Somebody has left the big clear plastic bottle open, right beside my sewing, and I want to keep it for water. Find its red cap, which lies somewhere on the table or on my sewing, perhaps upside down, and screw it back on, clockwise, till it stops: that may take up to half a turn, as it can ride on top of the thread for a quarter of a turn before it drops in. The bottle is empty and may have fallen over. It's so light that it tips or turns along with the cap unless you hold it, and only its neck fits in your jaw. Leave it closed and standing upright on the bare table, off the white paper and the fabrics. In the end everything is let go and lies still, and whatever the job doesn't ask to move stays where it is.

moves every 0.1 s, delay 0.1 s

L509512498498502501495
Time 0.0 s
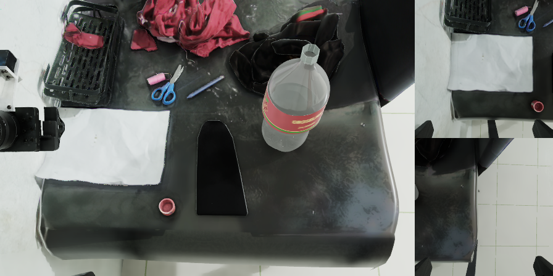C565 R596643323503588548600498497095 L417643324498586551600503499095

L518524495496504503494
L521528494495505503500
L521525493496505504494
L520522494498504504494
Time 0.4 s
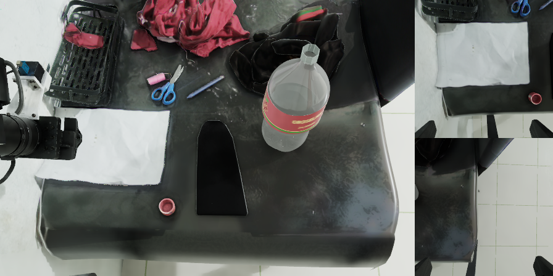C565 R596643323503588548600498497095 L424652323501590543600503491087

L522524492497505504500
L523526492496506503493
L523527492496506503494
L523527492496505503500
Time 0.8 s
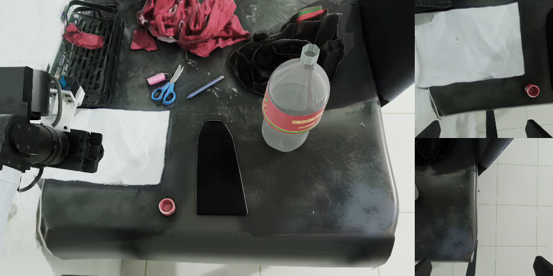C565 R596643323503588548600498497095 L432661320503593537598504482080

L524527492496506502494
L524527492496506502494
L524528493496506502500
L525530492495506503493
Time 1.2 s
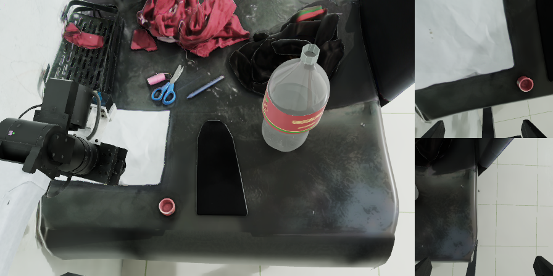C565 R596643323503588548600498497095 L441671317505595529596504472073

L525532493495506503493
L525533493494506503500
L524534492493506503494
L524534491492507504494
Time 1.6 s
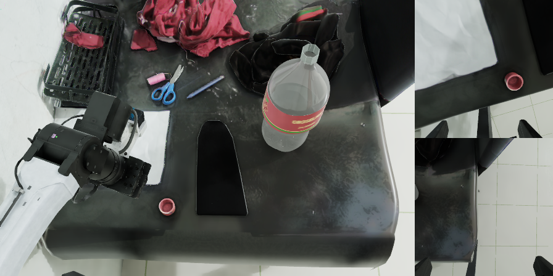C565 R596643323503588548600498497095 L450681314506597522593503462066

L523533489492507504500
L515523492494504503500
L512520492495503502494
L511518492495503502493
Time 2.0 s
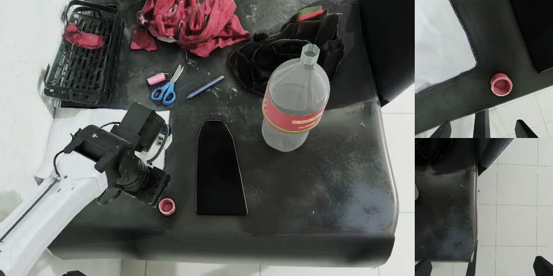C565 R596643323503588548600498497095 L458690312505599515589502455059

L511520490494504503500
L510519490494504503500
L507515491495503503500
L505512491495502502500
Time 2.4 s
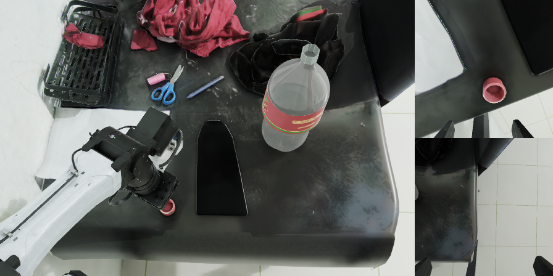C565 R596643323503588548600498497095 L462695311503599511587503450055

L504511491495501502500
L503511490495501503500
L504512490494502503500
L504512489494502503500
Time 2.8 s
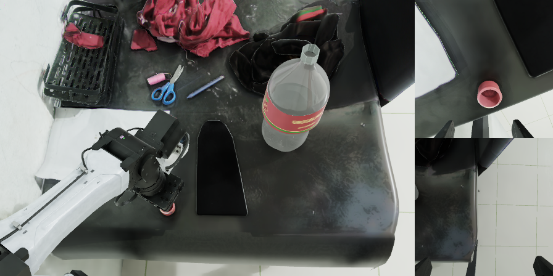C565 R596643323503588548600498497095 L463697310503600509586503448055

L502510490495501502500
L500507491496501502500
L499505492496500501500
L499504492496500501500
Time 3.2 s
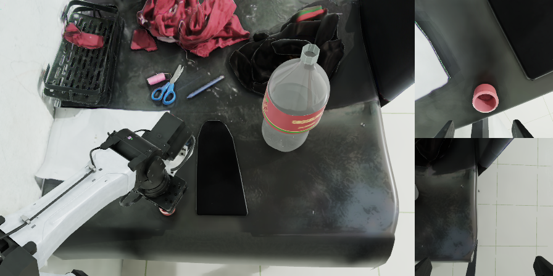C565 R596643323503588548600498497095 L464699310502600508585503447055

L499504491496500502500
L498504491496500502500
L499504492496500501500
L498503493497499501500
L498501495
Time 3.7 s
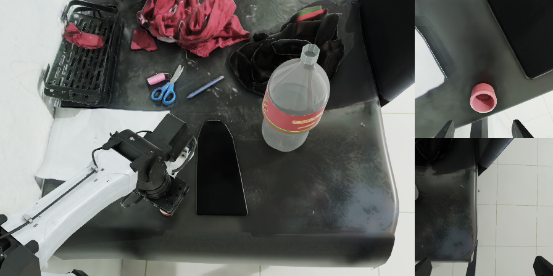C565 R596643323503588548600498497095 L465700309502600507585502447055

L498500496
L498500497
L498500497
L498500497
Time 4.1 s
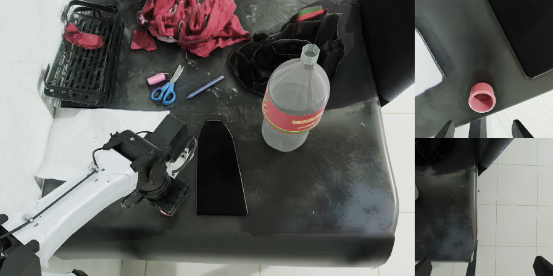C565 R596643323503588548600498497095 L465700309502600506585502448055

L498500497
L498500498
hold
hold
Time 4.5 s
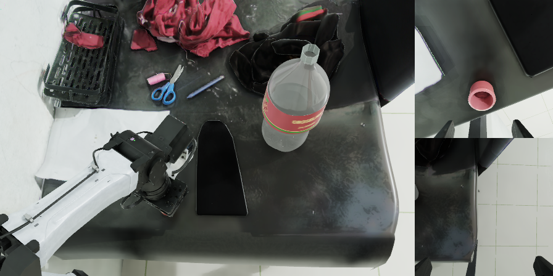C565 R596643323503588548600498497095 L464700308501600505585502448055

hold
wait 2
L501510503501501499500
L503518505503501498500
L505522508504501497500
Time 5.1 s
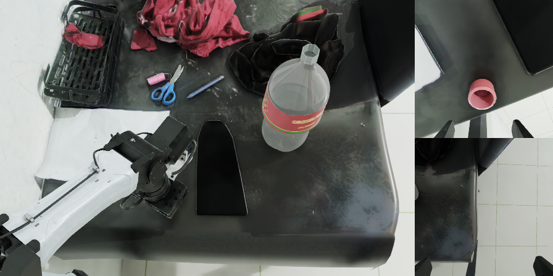C565 R596643323503588548600498497095 L463702307500600504585502448055

L507519512505501496500
L508515513506501496500
L507512512505500496500
L507511511504500497500
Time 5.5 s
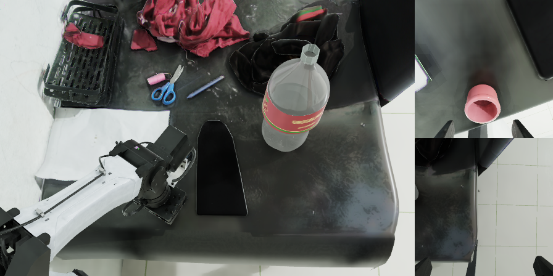C565 R596643323503588548600498497095 L463708306500600503585502447055

L507508511504501497500
L506508509504501497500
L504507508503501497500
L504507507503500498500
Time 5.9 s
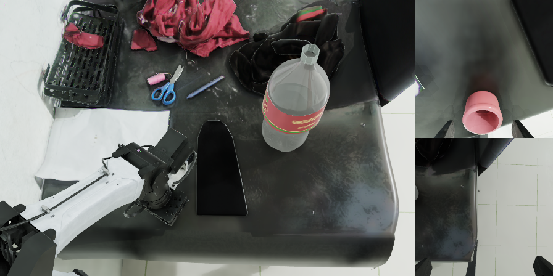C565 R596643323503588548600498497095 L463711305500600503585502447055

L504505508503500498500
L504503507503501498500
L504502508503501498500
L505501509503501498500
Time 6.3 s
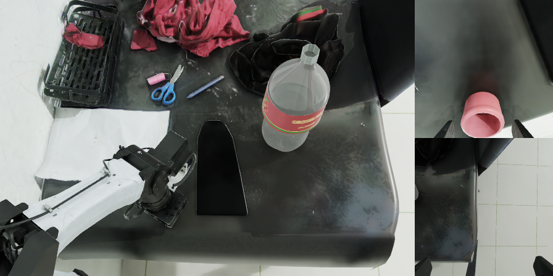C565 R596643323503588548600498497095 L462712305499600502585502447055

L505501509503500498495
L505501509503500498495
L505501509503500497492
L505500509503500498492
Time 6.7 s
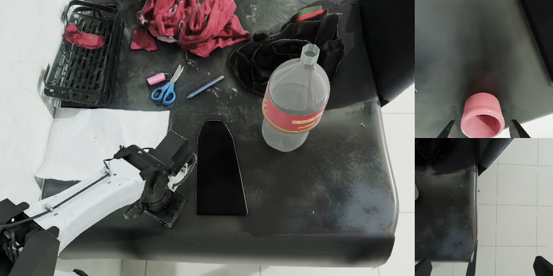C565 R596643323503588548600498497095 L462712305499600502585502447050

L504500507503501498492
L503500504502501499492
L502499503501501499492
L501499501501501500492
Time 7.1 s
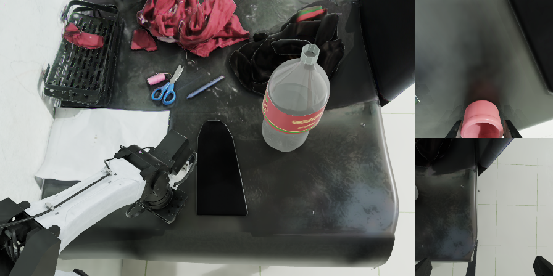C565 R596643323503588548600498497095 L463712307501600504585502447038

L500499501500501500492
L500499501500501500492
L500499501500500500495
L500499500500500500495
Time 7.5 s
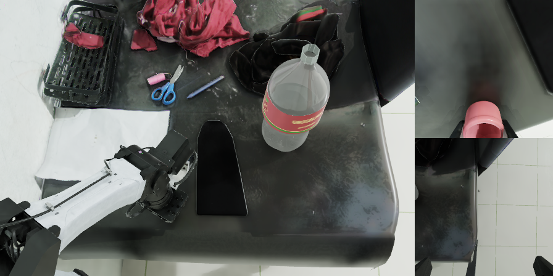C565 R596643323503588548600498497095 L463712307501600505585502447034

L500499500500500500506
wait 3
R485501504500498507491 L500492500
R470502507499496513491 L500484500
R465502509499495516494 L500481500
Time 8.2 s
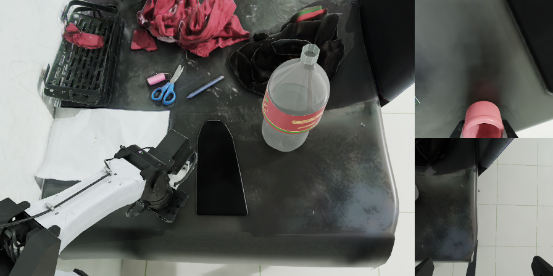C565 R595643323502588548600499498089 L464712307501600505585502447034

R456502511499494519489 L500474498500500500500
R453500512499493521490 L499468495501500500500
R452499512500493521495 L498465494
R451498513499492521490 L502462495505499498500
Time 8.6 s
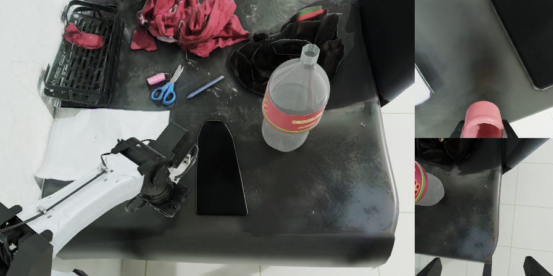C565 R584645326486588545599513505077 L465706309502600507585502447034

R449497514500492522490 L506462494508498497500
R451497514500492521495 L507464493509497497500
R450494512499491523492 L512461498513496494500
R449494509498490524492 L514459503517494493500
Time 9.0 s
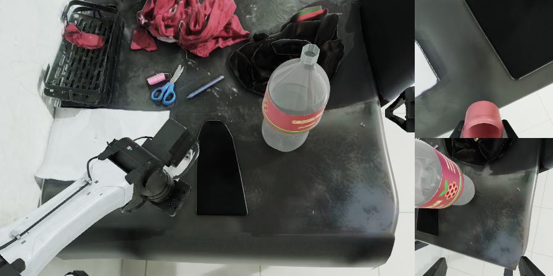C565 R569646329465584541594532514064 L470694308509598516584501445034

R457494506498492521500 L511466504516494495500
R460487502498491522500 L514463506518494493500
R462482499498491523500 L516460508519494492500
R466483498497491521500 L515462508518495492500
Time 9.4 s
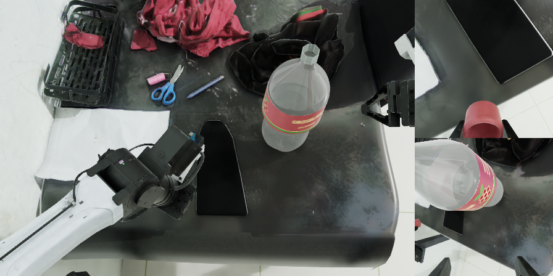C565 R560645330450579536587546519060 L474687308514595527584503446034

R465477497498491522500 L518457511521495490500
R465472495498491523500 L520455512523494488500
R468472494498492522500 L520457513522495488500
R469472494498491523500 L523452514523495486500
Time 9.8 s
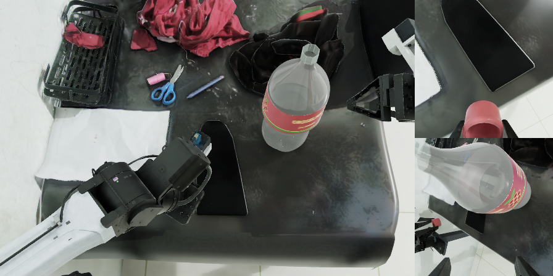C565 R552641330435570530576560524060 L479678307519589540584506445034

R469472494497491523500 L524448516524494485500
R471473494498491521500 L523450514523495485500
R470471495498491522500 L523447514523495484500
R470469495498491523500 L524444514524495483500
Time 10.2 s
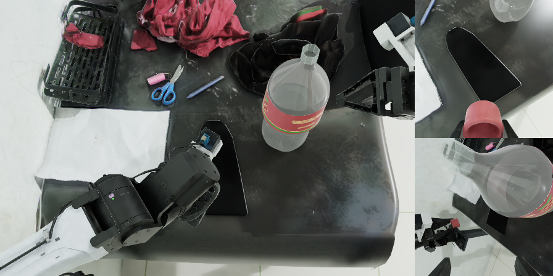C565 R546636329423559524564572527060 L486669308527580554583509445034

R472470497499491522500 L523445513523495483500
R471469498500491523500 L525442512524495481500
R471467498500490524500 L524439512524495480500
R473469498500491522500 L522441512522495480500
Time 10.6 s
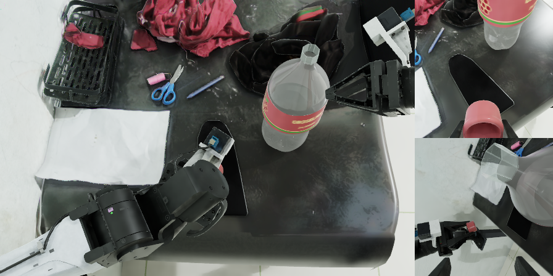C565 R539629328413546519549582530060 L493659309534568566583512445034

R472471496498490522500 L523437513524496477500
R470473496497489523500 L523434513526498476500
R469474492496488523500 L522433513529499475500
R470474488497488523500 L519437514530499475500
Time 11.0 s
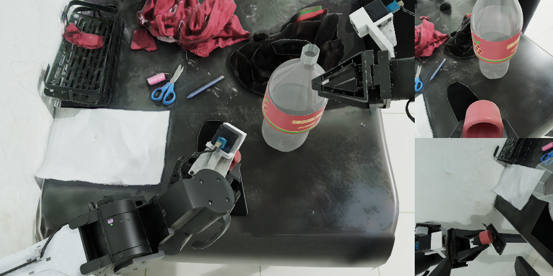C565 R531624329405530512532590530060 L500647311543549576584510446034

R477473485499490519500 L514443515529498476500
R483471483502491516500 L513443514529499475500
R490470487504493512500 L511440513530499474500
R494477488504494508500 L507438511530499473500
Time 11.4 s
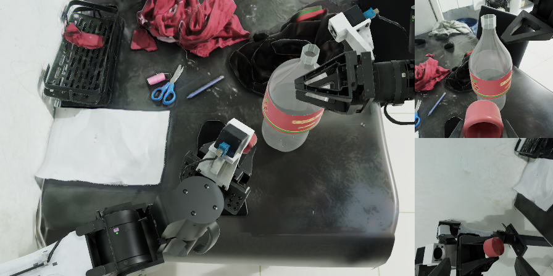C565 R525623328401516506517595526060 L507639314551524583583512446034

R496482489503494506500 L501444508524498476500
R497486488502495504500 L501448509523498477500
R497489488502495503500 L501455511522498478500
R497490488501495503500 L501465511520498481500
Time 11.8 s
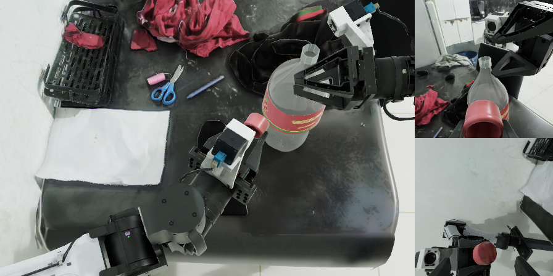C565 R524620328401512505513595528060 L510629316554497584584511446034

R498491489502496503500 L502472510517499484500
R499493492501497502500 L501473506515500486500
R500496496 L500474505514500486500
L500478505513500488500
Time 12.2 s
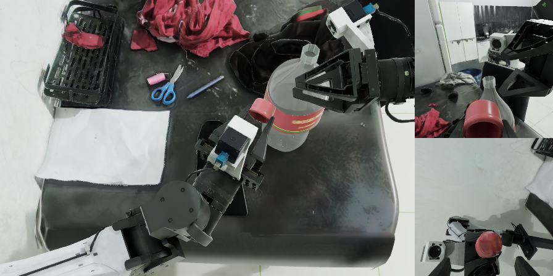C565 R524617325400510501510595529060 L512625320552482583585511449034

L498482503511501490500
L498484503509501491500
L498486503509501491500
L498488502507501492500
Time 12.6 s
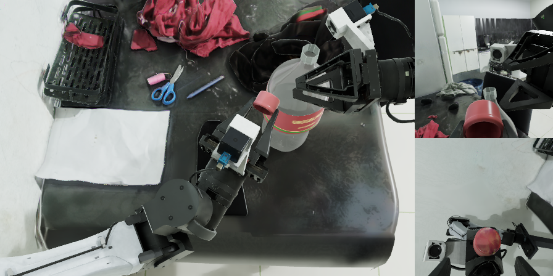C565 R524617325400509500509595529060 L514623322551472581586512450034

L497490501505501493500
L494489499504501493500
L494489499504500494500
R500502501 L494491499503500494500
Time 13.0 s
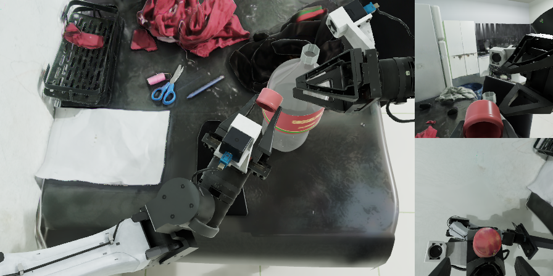C565 R524617325400509500509595530060 L515623322551470581586512450034

R500503502 L494492499503500495500
R500504502 L495494500502500496500
R500503502 L496495500502500497500
R500503502 L498496499
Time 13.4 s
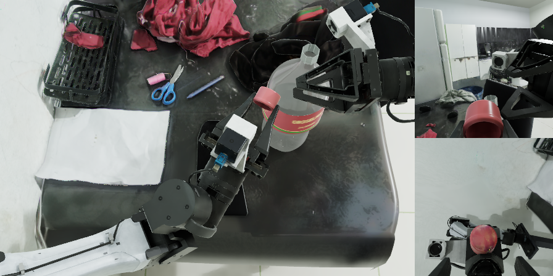C565 R524617324400509500509595530060 L514621323550467580586510450034

R500502502 L499498499
R500502501
hold
hold
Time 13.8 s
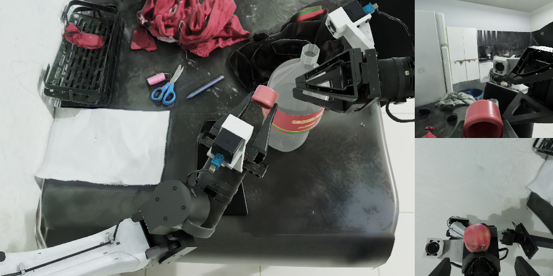C565 R524617325400509500509595529060 L513620322549465580586509450034

hold
R491497501501502500500
R482495501502504500500
R483495502502504500500
R484495501502504500500
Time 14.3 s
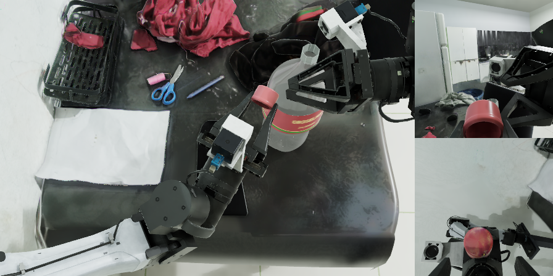C565 R519618324401510499509595528060 L513620322549465580586509450034

R488493501503505500500
R487495499503504500500
R492496499503504500500
R495497500503504501500
